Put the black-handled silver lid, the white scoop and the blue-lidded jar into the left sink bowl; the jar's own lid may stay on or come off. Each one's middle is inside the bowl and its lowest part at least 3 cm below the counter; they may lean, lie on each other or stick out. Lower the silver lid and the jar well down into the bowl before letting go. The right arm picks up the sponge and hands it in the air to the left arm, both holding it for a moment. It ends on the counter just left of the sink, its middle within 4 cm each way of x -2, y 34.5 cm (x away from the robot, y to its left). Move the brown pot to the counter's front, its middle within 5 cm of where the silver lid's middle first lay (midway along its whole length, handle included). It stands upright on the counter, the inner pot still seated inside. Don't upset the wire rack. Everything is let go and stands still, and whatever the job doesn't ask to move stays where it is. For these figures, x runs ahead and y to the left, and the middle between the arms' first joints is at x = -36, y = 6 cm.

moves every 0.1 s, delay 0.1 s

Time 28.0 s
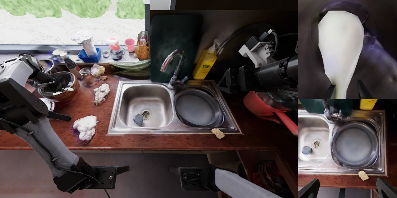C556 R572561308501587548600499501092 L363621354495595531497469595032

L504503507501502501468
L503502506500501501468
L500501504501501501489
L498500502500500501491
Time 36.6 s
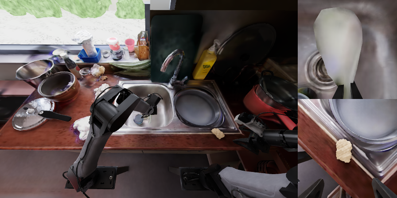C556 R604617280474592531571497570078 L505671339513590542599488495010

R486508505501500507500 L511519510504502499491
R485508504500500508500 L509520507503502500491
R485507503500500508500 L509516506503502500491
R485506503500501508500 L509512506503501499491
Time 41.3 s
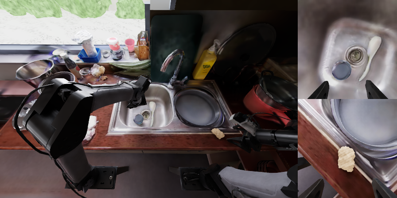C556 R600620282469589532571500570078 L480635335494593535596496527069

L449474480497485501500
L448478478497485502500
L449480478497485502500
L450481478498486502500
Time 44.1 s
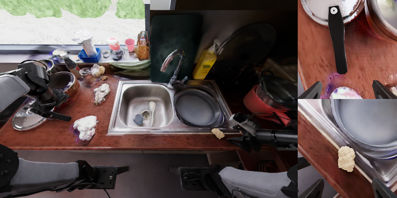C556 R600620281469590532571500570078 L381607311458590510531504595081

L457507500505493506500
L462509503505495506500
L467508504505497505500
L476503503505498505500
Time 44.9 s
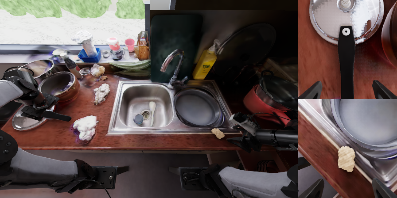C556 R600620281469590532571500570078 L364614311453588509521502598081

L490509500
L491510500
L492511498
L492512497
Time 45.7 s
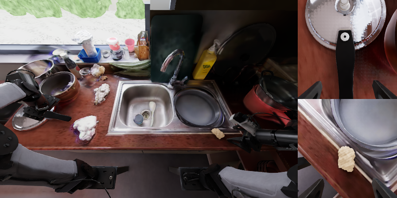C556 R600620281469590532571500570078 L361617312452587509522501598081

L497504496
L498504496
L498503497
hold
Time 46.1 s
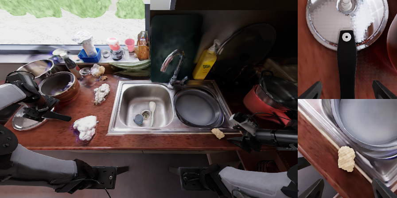C556 R600620281469590532571500570078 L361619311452587509521502598081

L500498502
L500498502
hold
hold
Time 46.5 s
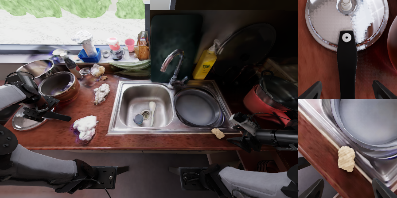C556 R600620281469590532571500570078 L361619311452587510521501598081

hold
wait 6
R496513502 L494511500
R492526504 L487523501
R488536508 L480536503
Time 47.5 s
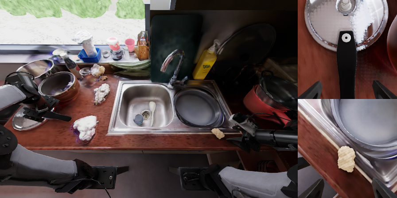C556 R599622281469590532571500570078 L360619311452587510521500598081

R489538514 L477546505
R494534517 L480544507
R498528515 L484532508
R500523513 L487521509
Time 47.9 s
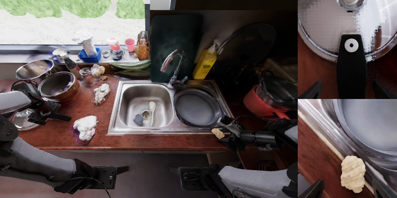C556 R594633284469590530570500572078 L353632311453588509520501598081

R501515510 L491513507
R500510507 L495510505
R499506505500502502500 L497508504
R498505503499501503500 L498509503
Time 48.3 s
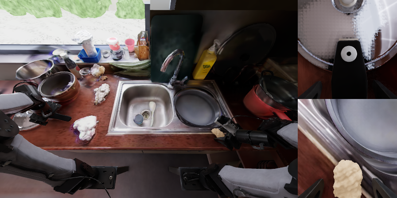C556 R595635285471590532571498571078 L352633312452587510521500598081

R497504502499501503500 L499509502
R497502501 L499509502
R498501501500500502460 L500507501500500499460
R498501501500500502460 L499504501500500500460
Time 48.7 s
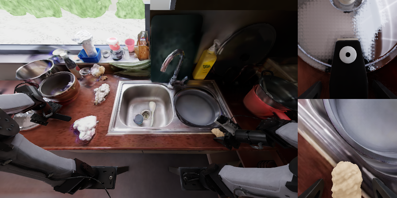C556 R594636286470590531572500570059 L352635312452587510521500598062

R499500502501500501460 L499500502501500500460
R501500502501499500460 L499500500500500500460
R501500502501499499467 L499500500500500500460
R502500502501499499468 L499500501500500500460
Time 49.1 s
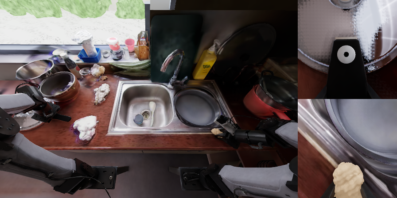C556 R594636285468590531572501570032 L352635312453587510522500598045

R501500502501499499468
R502500502501499499468
R502494502 L494487495
R502488502 L489474490
R502482502 L485461485
R502476502 L484450482
R501472501 L484440481502499503490
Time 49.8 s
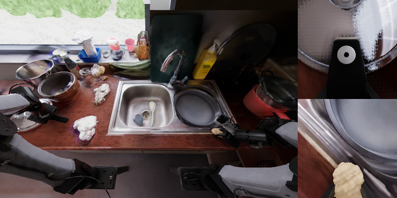C556 R594636286469590531572501570032 L349634310456589510522500598045

R499474499 L488440486503500505490
R498472499 L491431487505501508490
R499471498 L490423488507503510490
R499475499 L488427496508503512490
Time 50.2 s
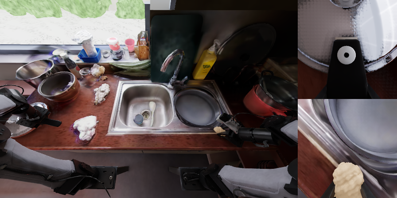C556 R595631287469590531571500570032 L349629301463593506522503597045

R499473499 L485420496510503514490
R497479497 L482428503510502516490
R498481497 L482434507510501516490
R501475499 L486427504511502517490
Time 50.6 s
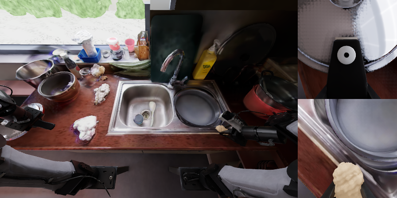C556 R596628287469590531571501570032 L350623297465593507524502597045

R504466500 L490418498512504517490
R505469501 L489420499512503517490
R500477498 L486428503511502518490
R498475495 L492430503511504517490
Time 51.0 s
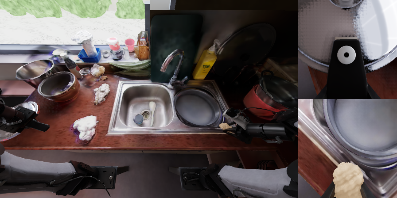C556 R598623289470590532571500570032 L351614294463592511526499596045

R501467497 L502427501511507516490
R503469498 L500429501511506516490
R502471497 L499430503511505517490
R499475494 L499438504511504516490
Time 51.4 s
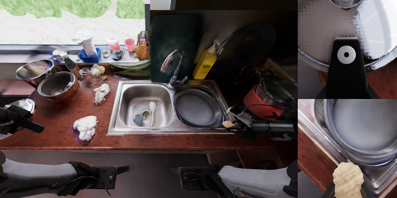C556 R600617290470590532571499570032 L354607292463592515531497595045

R498477494 L497449506509503514490
R498482495 L495453506509502514490
R496487494 L491454507509501515490
R496488494 L490454508510501516490
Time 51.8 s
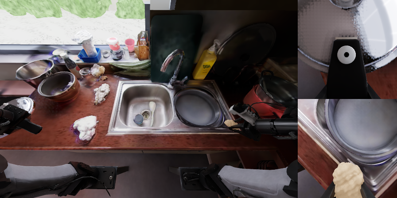C556 R600615290469590531571500570032 L356606291464592516533497594045

R497488495 L489453508510501516490
R498488495 L489453508510501516490
R499489496 L489457508509500515490
R500491497 L489464508508500513490
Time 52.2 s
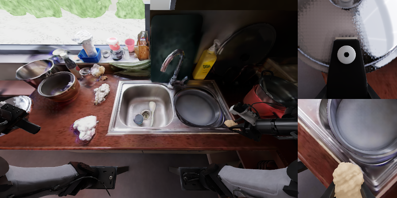C556 R599613289468590531571501570032 L356601291460590519534495594045

R500494497 L489473508506500510490
R500497499 L490482507504500507490
R500500500 L492488506503500505490
L494491504502500504490
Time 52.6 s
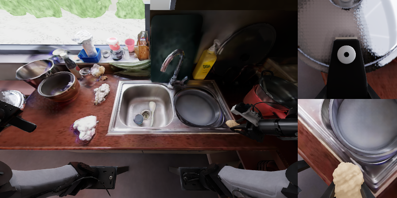C556 R599612288468590531571501571032 L355596292455587523535493594045

L496494503501500503490
L497495501
L498496500
L498498499
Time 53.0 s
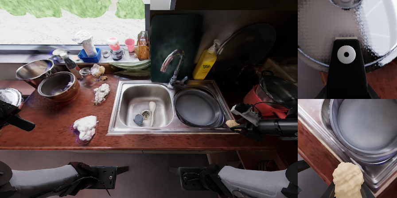C556 R599612288468590531571501571032 L353594293453585524535493594045

hold
hold
hold
R495499501500502502490 L514494501500504500490
R489498501500503504490 L527487502500507501490
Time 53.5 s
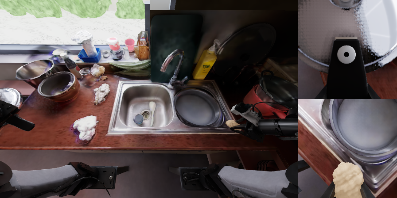C556 R599612288468590531571501571032 L353594293452585524535493594045

R483496501500505507490 L540486505500511501490
R477496500499507509490 L551493507498513498490
R472497499498507512490 L555507506495513495490
R467498498497507514490 L555523504491512492490
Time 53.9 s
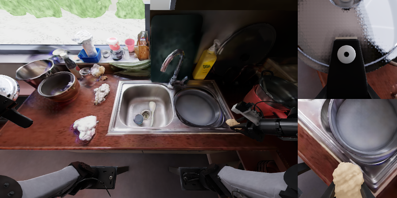C556 R597610289468589534573501568032 L364580298447577536546491588045

R467498498497507515490 L555531503489512491490
R467498498497507514490 L552531502488511491490
R467498498497507514490 L550528502489510492490
R467497498497507515490 L549525502490509494490
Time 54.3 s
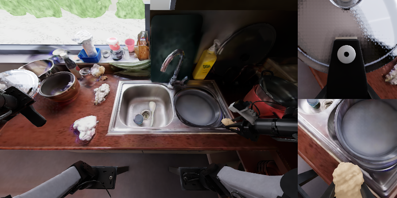C556 R590608289462586535576507564032 L379582302455580539560495580045

R468497498496507515490 L547525500490507495490
R468497498496507515490 L547526499489506495490
R467498497496507515490 L546528497488506495490
R467498497496507515490 L544529495488505495490
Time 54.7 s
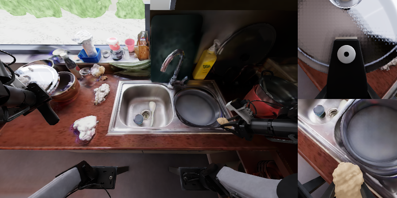C556 R584607289457582537578514560032 L394582307459580544571497571045

R468497497496507515490 L544529493487505495490
R468496497495507515490 L544529491486504496490
R469496497495507515490 L542528490486504497490
R469496497495507515490 L541528487485504498490
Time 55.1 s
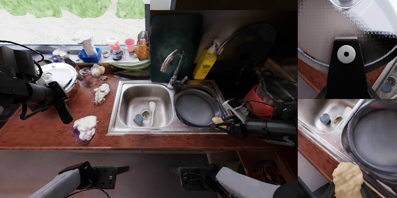C556 R577605290452579538580522556032 L410583310466582546580498561045

R469496497495507516490 L540527484485504499490
R470497497495506515490 L537526483484503500490
R470496497495506515490 L537525481484504501490
R470496496494506516490 L536523479483504502490
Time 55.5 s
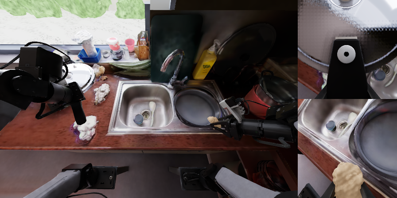C556 R570603290446575539580529553032 L426585311474584547587499550045

R471495496494506516490 L533522479483503503490
R471495496494506516490 L533521479483503504490
R471495496494506515490 L532520479483503505490
R472495495494506515490 L530521479483503506490
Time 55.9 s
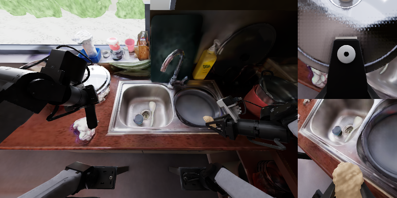C556 R564602289441570540579538549032 L441585309482587546593500538045

R473494495494506515490 L528522478482504506490
R473494495493505516490 L527523477481504507490
R473494495493505516490 L526523476481504508490
R474495495493505516490 L527526475481505508490
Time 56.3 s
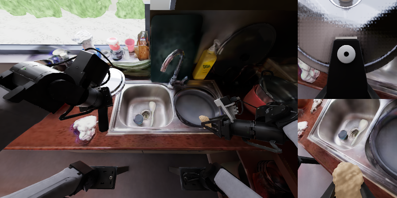C556 R558599289436566540576546545032 L456586307488589543596500526045

R474494495493505516490 L527528475481505508490
R475494495493505515490 L527529474480505509490
R475493495493505515490 L527533476479505509490
R475493495493505515490 L526536478479506509490
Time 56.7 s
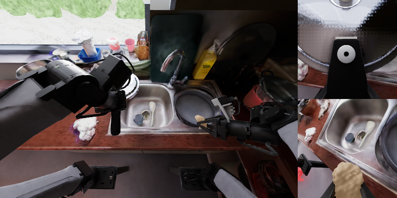C556 R553597288432561541574553542032 L469588304494592540599500516045

R476494496493504515490 L523539480479506509490
R477494497493504515490 L520544486480505508490
R478494498494504515490 L519547492481505507490
R479494499494504514490 L517548496482505507490
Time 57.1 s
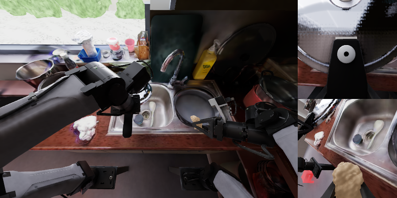C556 R547595287427556540568563537032 L480595303498595530600500506045

R480493500495504513490 L513551501482505507490
R481493500495504513490 L510553503483505507490
R482493501496504513490 L507554504483504506490
R481494501495504514490 L502556505483503506490
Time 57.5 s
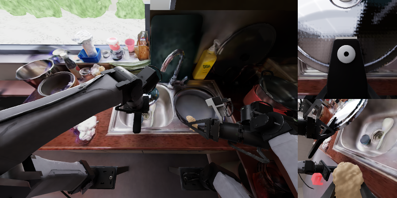C556 R540592285423550539562571532032 L490607308502597522600498500045

R481493502495504514490 L497557507483502506490
R482493502495503513490 L493556507483501507490
R482492503496503513490 L491557505483501507490
R482492503496503513490 L490558504483501506490
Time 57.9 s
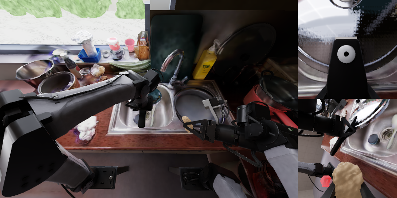C556 R535590284420545539557578527032 L493618316504598518600496498045

R483492503496503513490 L489558501482500506490
R489494505497502510490 L488561498482500506490
R494496507498502507490 L487563495483500506490
R498498507499501505490 L486563491483500506490
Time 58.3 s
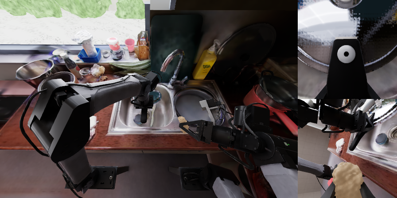C556 R531588283417539540551583524032 L495630324505599514600495498045

R498500506500500504490 L485550487484500506490
R498501505500499503490 L484547485486499506490
R498501504 L484543484488499506490
R498502504 L484544483488499506490
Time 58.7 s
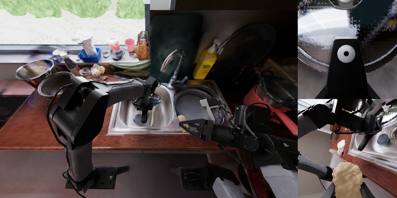C556 R530587284417537541549585522032 L495640326505599509600495497045

R499501503 L483546482488499506490
R500501502 L481545480488499507490
L478544474486498508490
L475543468484499510490
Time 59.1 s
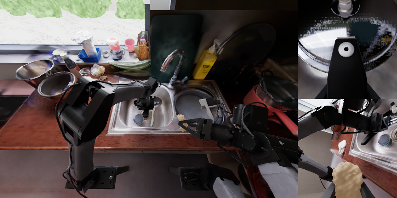C556 R530588285416536540547585523032 L498644330509599513600492497045

L473543465483499510490
L473544465483498510490
L473544465484498510490
L473543465484498510490
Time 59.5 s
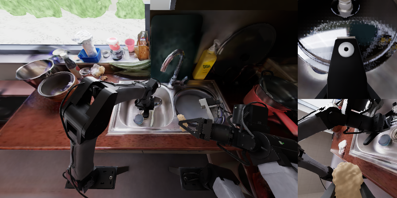C556 R530588285416536540547585523031 L498647330509599513600491497045

L472541465484498510490
L472538465484498510490
L472536465484498511490
L472535465484498511490
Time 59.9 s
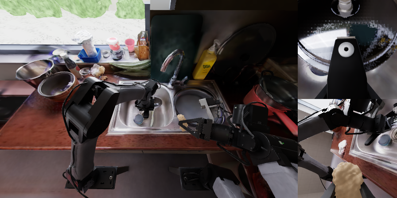C556 R530588285416536540547585523031 L498648330509599513600491497045

L472535465484498511490
L472535465484498511490
L473532465484498510531
L476522469486499509531
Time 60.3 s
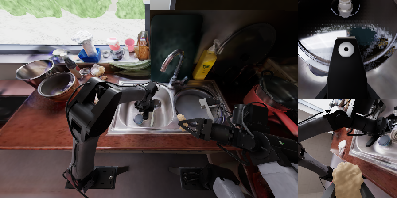C556 R530588285416536540547585524031 L496654328506599510600494497047

L481513474488499507527
L484513474488499506500
L487512475489500505500
L489510477489500505500
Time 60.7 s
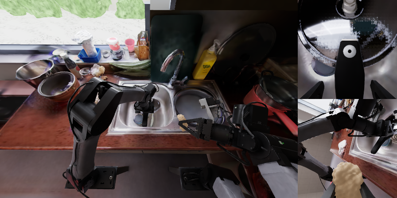C556 R530588285416536540547585524031 L494655327504600508600496498074

L491506481491500504500
L495502486494500502500
L498499492496500501500
L500499495
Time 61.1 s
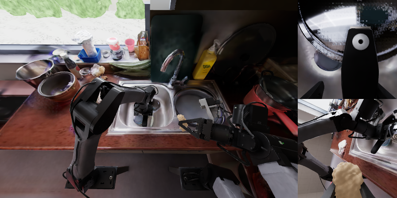C556 R530588285416536540547585524031 L491657323500600503600500498074

L499499495
L500499497
L500499498
hold
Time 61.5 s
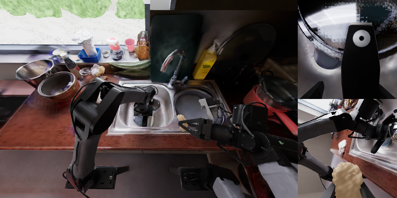C556 R530588285416536540547585523031 L491657322500600500600500498075

hold
hold
hold
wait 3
L501499502
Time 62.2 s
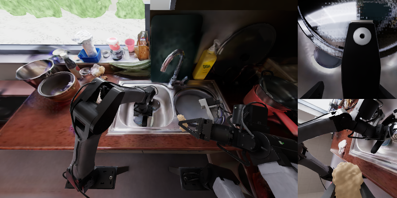C556 R530588285416536540547585523031 L491657322500600500600500498075

L501499502
L501499502
L501500502
L501500503
L500500503
L501500502
L501500502
L501500502
L500500503
L501500502
L501500502
L501485502
L501470502
L500456502501500499500
